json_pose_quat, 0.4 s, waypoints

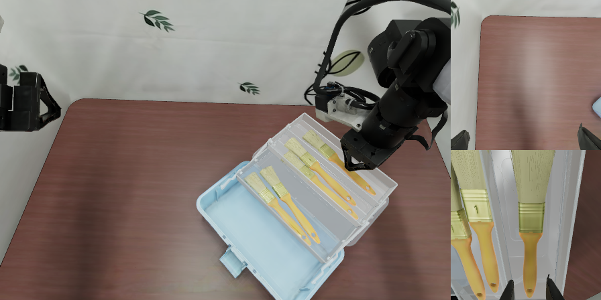R 306 -221 142, 0 0 -100, 67 -75 0, 25. L 277 281 297, 46 1 -89, 3 -100 0, 92. Camera 74 3 573, 49 2 -87, 4 -100 0
{"right": {"position": [0.306, -0.221, 0.142], "rotation": [0.000, -0.934, -0.357, 0.002], "gripper": 0.025}, "left": {"position": [0.277, 0.281, 0.297], "rotation": [0.004, -0.971, -0.014, -0.239], "gripper": 0.092}}

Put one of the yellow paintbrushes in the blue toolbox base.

{"right": {"position": [0.304, -0.223, 0.108], "rotation": [0.003, -0.934, -0.357, 0.010]}}
